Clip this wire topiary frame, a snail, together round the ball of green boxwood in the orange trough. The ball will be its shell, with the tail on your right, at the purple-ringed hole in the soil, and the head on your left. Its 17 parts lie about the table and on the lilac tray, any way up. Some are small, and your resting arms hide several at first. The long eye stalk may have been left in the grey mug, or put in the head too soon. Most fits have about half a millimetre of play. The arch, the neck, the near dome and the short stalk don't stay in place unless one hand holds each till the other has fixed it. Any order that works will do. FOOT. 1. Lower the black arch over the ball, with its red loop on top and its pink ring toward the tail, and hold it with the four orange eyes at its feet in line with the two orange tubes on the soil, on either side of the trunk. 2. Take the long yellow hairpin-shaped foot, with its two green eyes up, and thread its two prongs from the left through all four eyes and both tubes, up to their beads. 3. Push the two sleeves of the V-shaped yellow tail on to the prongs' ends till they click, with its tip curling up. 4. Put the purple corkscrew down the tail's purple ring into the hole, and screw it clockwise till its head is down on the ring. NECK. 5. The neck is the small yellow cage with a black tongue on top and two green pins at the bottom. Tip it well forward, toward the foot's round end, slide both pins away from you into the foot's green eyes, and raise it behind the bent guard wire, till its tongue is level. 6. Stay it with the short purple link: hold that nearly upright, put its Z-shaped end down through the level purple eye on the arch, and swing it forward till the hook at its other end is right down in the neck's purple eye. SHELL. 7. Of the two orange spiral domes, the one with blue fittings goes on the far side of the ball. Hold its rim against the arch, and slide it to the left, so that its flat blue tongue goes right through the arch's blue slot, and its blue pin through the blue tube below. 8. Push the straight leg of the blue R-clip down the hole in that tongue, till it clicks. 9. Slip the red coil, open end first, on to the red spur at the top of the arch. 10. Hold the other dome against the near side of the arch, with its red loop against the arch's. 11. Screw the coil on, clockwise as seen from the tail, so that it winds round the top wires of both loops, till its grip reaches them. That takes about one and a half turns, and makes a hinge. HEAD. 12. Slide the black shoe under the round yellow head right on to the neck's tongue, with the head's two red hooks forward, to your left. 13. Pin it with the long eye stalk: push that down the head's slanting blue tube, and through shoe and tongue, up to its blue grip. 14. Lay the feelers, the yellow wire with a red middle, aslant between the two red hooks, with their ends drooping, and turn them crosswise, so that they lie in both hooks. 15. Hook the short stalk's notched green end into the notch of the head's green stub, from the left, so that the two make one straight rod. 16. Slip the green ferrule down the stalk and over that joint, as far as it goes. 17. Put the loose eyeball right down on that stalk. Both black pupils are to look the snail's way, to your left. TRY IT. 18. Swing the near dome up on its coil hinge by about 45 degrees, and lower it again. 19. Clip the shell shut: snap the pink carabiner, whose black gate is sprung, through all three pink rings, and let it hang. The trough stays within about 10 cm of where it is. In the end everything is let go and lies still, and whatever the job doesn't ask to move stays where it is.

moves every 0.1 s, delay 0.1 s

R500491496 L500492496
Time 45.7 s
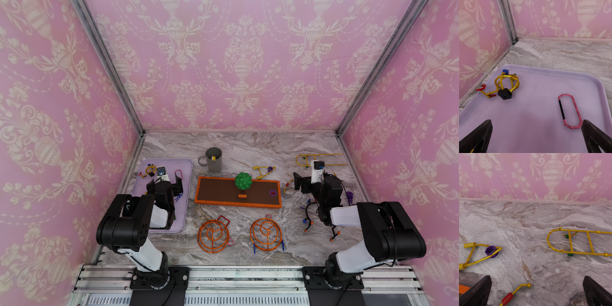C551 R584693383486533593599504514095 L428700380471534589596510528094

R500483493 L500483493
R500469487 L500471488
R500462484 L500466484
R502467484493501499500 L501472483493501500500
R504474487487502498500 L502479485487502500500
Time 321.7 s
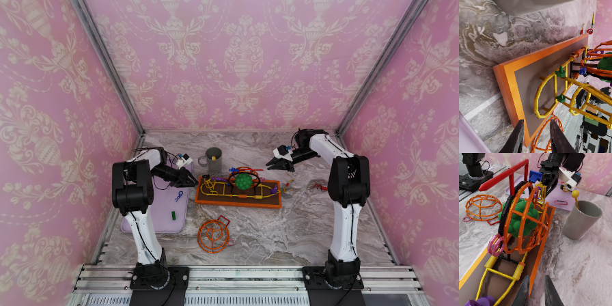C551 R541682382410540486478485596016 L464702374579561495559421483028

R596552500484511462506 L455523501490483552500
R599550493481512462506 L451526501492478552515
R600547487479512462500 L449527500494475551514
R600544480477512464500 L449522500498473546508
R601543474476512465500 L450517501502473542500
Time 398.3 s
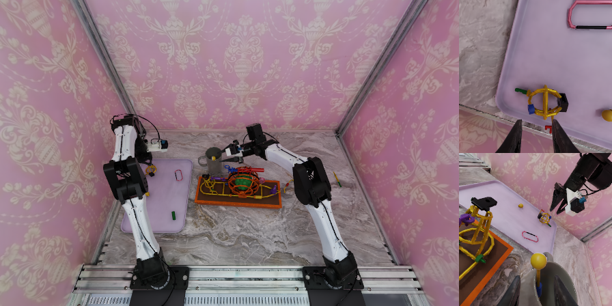C551 R489683397404526487475447581035 L406699403505600508534506406032

L502502495
L500502498
hold
hold
hold
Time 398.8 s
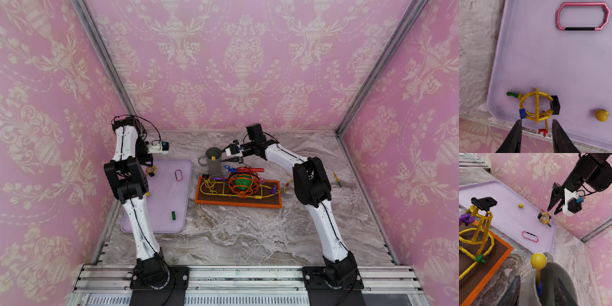C551 R489683397404526487475447581035 L407700401507600505532502405032

hold
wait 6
R493501498 L501507502500500501495
R487502497500500499500 L502513502500500501495
R485503497500500498500 L503518502
R483504496 L504519501
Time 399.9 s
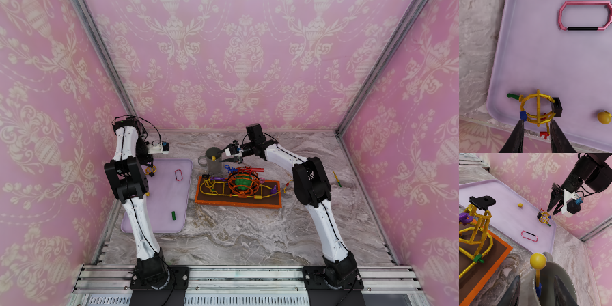C551 R489683397404526488475447581035 L407701401507600505532503405028

R487503498 L503511502
R490502500 L501508503
R491500502 L501507502
R490500502499500500500 L500508501500500501500
R488499500 L501509501
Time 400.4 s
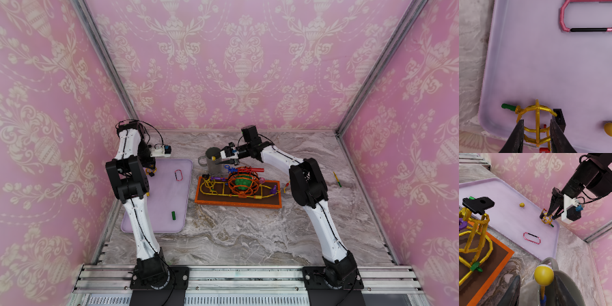C551 R485685395405528487474448581035 L408707401507600504531502405028

R487500499 L501509501
R490499499 L501510500
R493498501 L502509499
R496497502 L502507499
R496497502 L502505499
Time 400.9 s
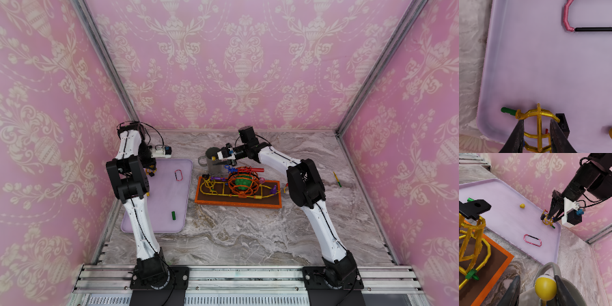C551 R482686394405528487473449582035 L408709402507600505531502405028

R496497502 L501504498
R496497502 L501504498
R497498501 L501503498
R498499500
hold
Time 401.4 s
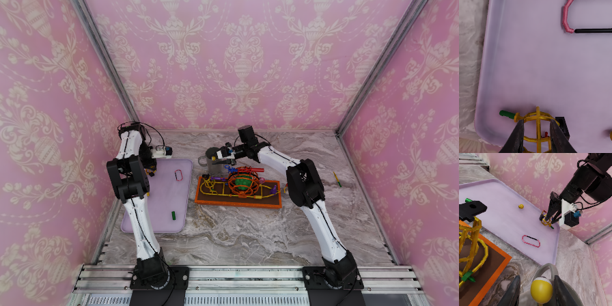C551 R481685395405528487474448581035 L409710402507600504531502405028

hold
L498499500
L498499500
hold
hold
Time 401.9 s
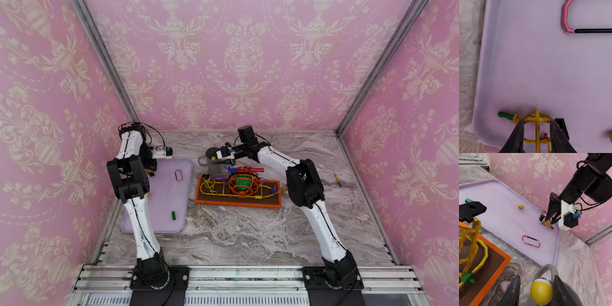C551 R481685395405528487474448582035 L409710402507600504531501405028

R501500502500499498500 L497499499500499500500
R503499503500498498500 L495499499
R503501502500497497500 L495499499
R505504498499497496500 L497499499
R504507496498497497500 L497499499
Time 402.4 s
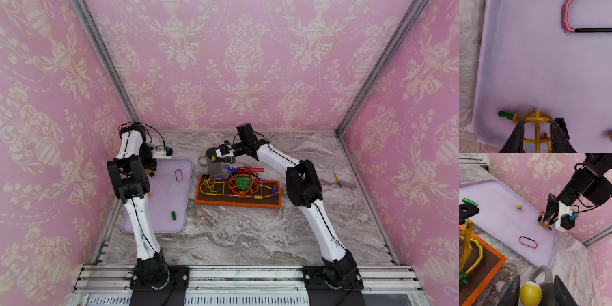C551 R480683397405528486472447580035 L408710402506600504531501405028

R505507495498498497500 L497499499
R504506496498498498500 L497499499
R504504497 L497499499
R503502498 L497499499
R502501498 L497499500
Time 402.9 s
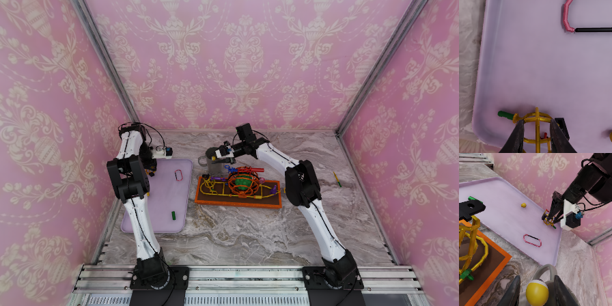C551 R480685396406531484469449580035 L408710401506600504531501405028

hold
hold
hold
hold
hold
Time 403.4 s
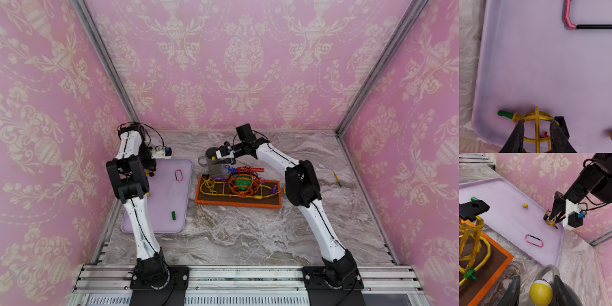C551 R481685395407531483468449580035 L408710401506600504532502405028

hold
hold
hold
hold
hold
